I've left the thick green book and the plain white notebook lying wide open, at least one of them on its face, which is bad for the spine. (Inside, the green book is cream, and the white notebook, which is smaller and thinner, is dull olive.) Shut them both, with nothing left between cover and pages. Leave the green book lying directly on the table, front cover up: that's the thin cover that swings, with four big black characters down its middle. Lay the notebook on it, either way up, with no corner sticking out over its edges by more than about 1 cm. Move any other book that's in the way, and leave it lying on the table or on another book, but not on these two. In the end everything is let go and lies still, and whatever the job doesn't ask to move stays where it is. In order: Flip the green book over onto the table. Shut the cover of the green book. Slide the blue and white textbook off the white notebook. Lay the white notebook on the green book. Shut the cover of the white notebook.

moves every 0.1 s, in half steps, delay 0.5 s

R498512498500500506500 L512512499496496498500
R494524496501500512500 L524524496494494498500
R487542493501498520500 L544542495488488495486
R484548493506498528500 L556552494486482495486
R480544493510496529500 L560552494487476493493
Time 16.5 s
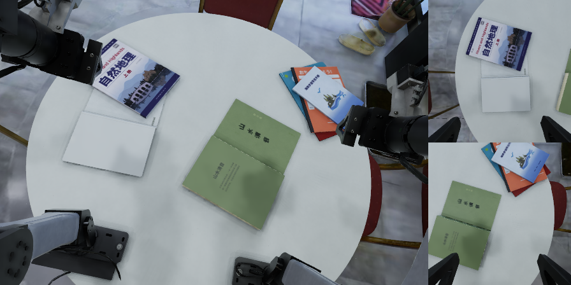C564 R588606307508588546598503478092 L451601334508585551598503479092

R476540498514494531492 L558554496487470493489
R472538500516494531492 L556554498487468493489
R472542500516492533495 L558556502485466493494
R476526504516492525500 L544544505490472495500
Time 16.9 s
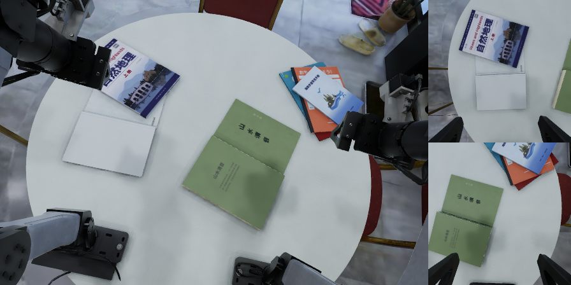C564 R587614304501591541597510476092 L458607332509589545598500479079

R476524504516492525500 L544546505488472495489
R474528502516492527500 L548548501488472495489
R472540496514494531500 L560556498486472495494
R474528498514494525500 L548548497488476497500
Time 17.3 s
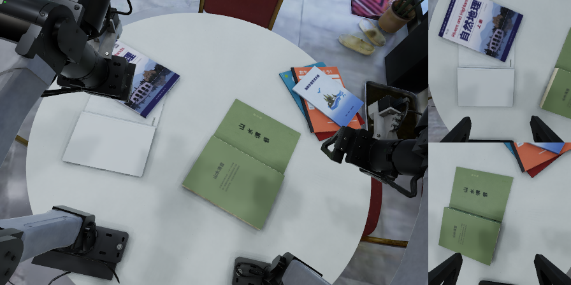C564 R585623302488591541594524475085 L467615330509592539599496487068

R474526502514494527493 L548550499488474497489
R474530502516494529493 L550550499488472495489
R474542498512494533500 L562560496484472495494
R476534500512494529500 L548550495486476497500
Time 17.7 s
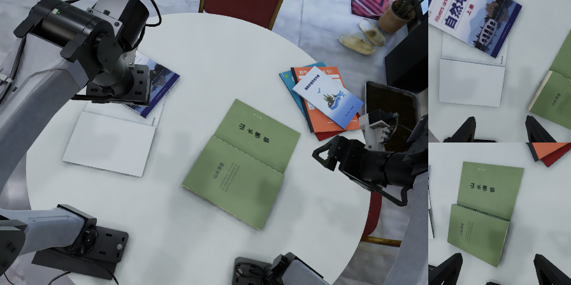C564 R583631301476588542590537475084 L476623330508594532600493497058

R478534503512494529500 L552550495486476495489
R478538501512494531500 L556552492484476493489
R476548498510496535500 L567562487482476493494
R478536499510496531500 L555554486482480493500
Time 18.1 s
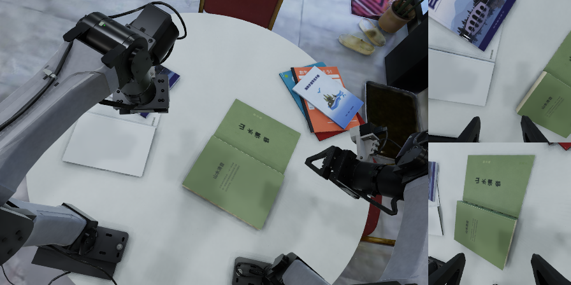C564 R579640298463582543583550475078 L485632329507597525599491508048

R480534501512496531492 L555554484482478493489
R480534503514496533492 L557554486481476491489
R478544499513496537500 L567564483477476491494
R480532501510498531500 L555556484480480493500
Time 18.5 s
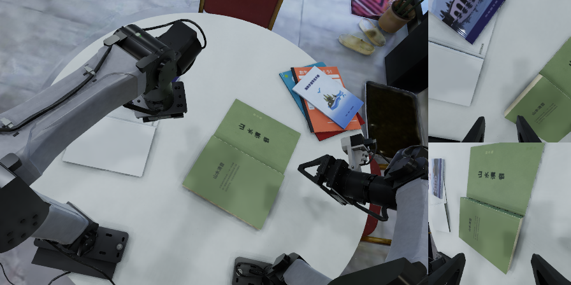C564 R577648297453577543576560476078 L494640329506598520598490518037

R482526503512498531500 L555556484480480493489
R484526505512500533500 L559556484479478491489
R482536501511500539500 L565564482477476491494
R482522499510500533500 L551548483482482493500
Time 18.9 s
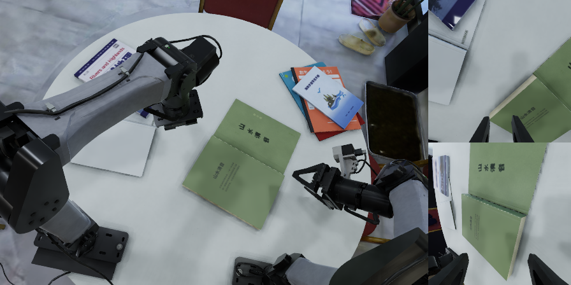C564 R576656296443570543568569477070 L501647329508599514596489527027

R484514501510500531492 L545542485482482493491
R486506503512502531492 L541536487482480493491
R486508503508502536500 L541540487480480493500
R488504505508504532500 L539538487482484493500
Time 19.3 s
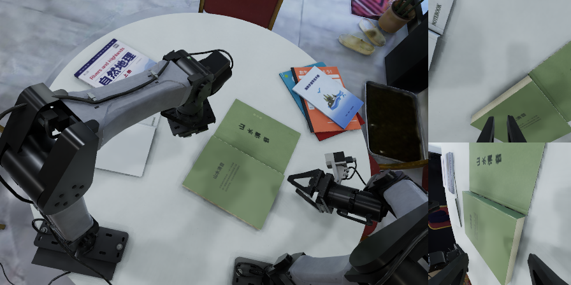C564 R574665296432560543557579478070 L510657327510599505592489537016

R492496507508504528500 L535526490484486493495
R497488508508504524500 L530518492487488493495
R496492506505502522500 L525516490488490495500
R496496504503502518500 L523516490490492497500
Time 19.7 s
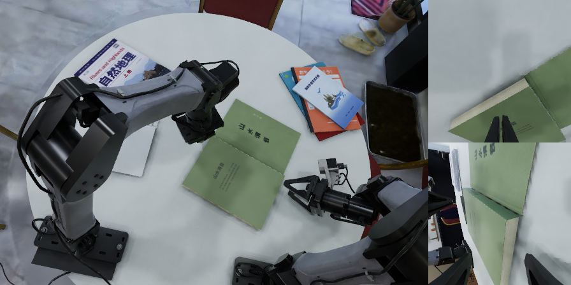C564 R573670295426552542548585480063 L515664327512599500589489545005

R496500502503500516500 L519518489490492497500
R498502500501500514500 L517516489490494499500
R498506498501498512500 L513516489490496499500
R498510496499498508500 L511518487490498501500
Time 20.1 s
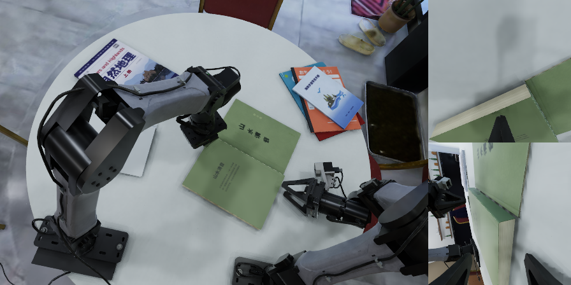C564 R572672296421542544538591481062 L518669326515599495585489552000

R498510496498498506500 L509514487492498501500
R500510494 L507514487492498501500
R500510494 L507514485492500501500
R500510494 L505514486490500503500
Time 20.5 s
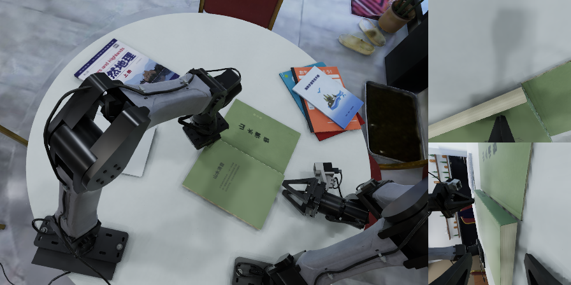C564 R572671296419536546532593482062 L520671326517598494583489554000

R500510494 L505514486490500503500
R500510494 L505514486490500503500
R500510494 L505514488492500503500
R500510494 L503514488494500502500
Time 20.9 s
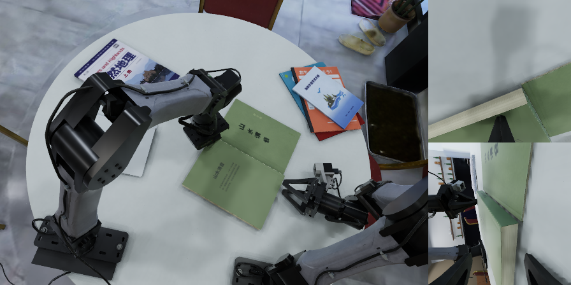C564 R572671297419535547530594483061 L520671326518598494583489555000

R500510494 L501514488494500502500
R500510494 L499514488
R496510494 L501518486
R494510496 L503522486
R486508501 L505530486
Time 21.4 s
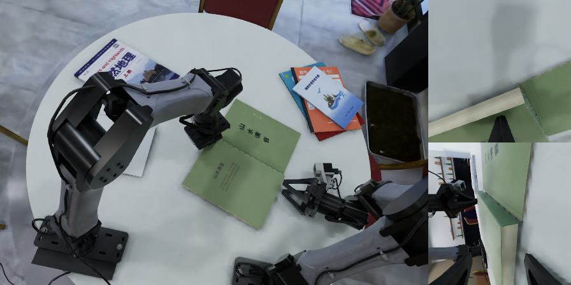C564 R572671297419535547530594483061 L521671326518598493582489555000

R480506503 L507540482494502502500
R472504508 L507540482494502504500
R465504510 L507542482494504504500
R461500511 L505542482494504502500
R461498513 L505542482494504504500
R465486510 L503542482494504504500
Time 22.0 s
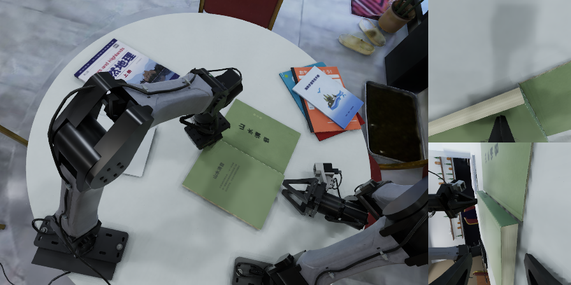C564 R571671297419535547530594483061 L521671326518598493582489556000

R463474511498500506500 L503542482494504504500
R459456511499500512500 L503542482494504504500
R456438509501502520500 L503542482494504504500
R451430511502504528495 L503542482494504504500
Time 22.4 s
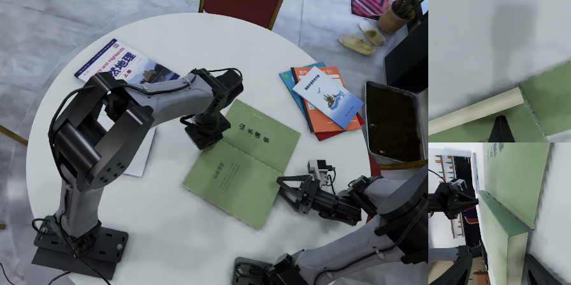C564 R567671299419535546531594484061 L522671326518598493582489557000

R445420514502506534495 L503542482494504504500
R439420516503508540489 L503542482494504504500
R431420519507508544491 L503544480494506504500
R443424516507508544481 L503536480494506502500
